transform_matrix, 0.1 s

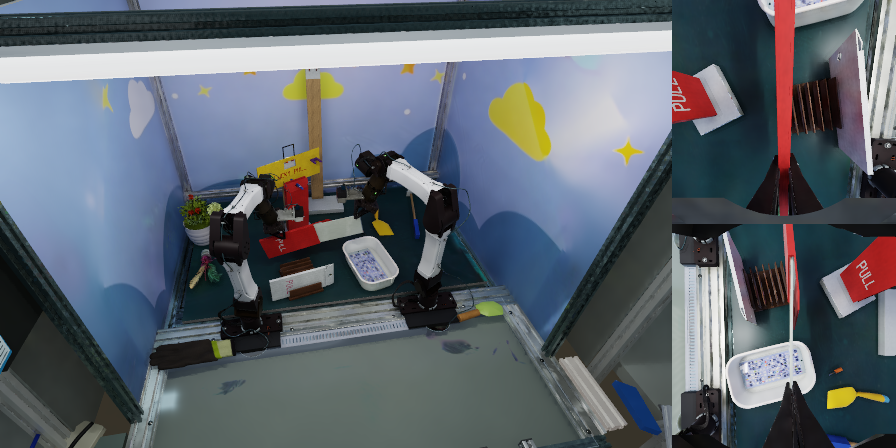R 241 -93 245, 5 42 -91, 100 -2 5, 1. L 247 175 181, 7 -34 -94, -100 -3 -6, 9. Camera -795 143 1051, 77 -12 -62, -15 -99 0
right matrix: -0.005 0.999 0.053 0.241 0.908 -0.018 0.420 -0.093 0.420 0.050 -0.906 0.245; gripper: 0.001
left matrix: 0.002 -0.998 0.067 0.247 -0.939 -0.025 -0.343 0.175 0.344 -0.062 -0.937 0.181; gripper: 0.009

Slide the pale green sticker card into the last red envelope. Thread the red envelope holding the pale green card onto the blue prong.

right matrix: -0.012 0.998 0.064 0.251 0.906 -0.016 0.422 -0.069 0.422 0.063 -0.904 0.241; gripper: 0.000
left matrix: -0.001 -0.998 0.069 0.247 -0.935 -0.024 -0.355 0.173 0.356 -0.065 -0.932 0.182; gripper: 0.000
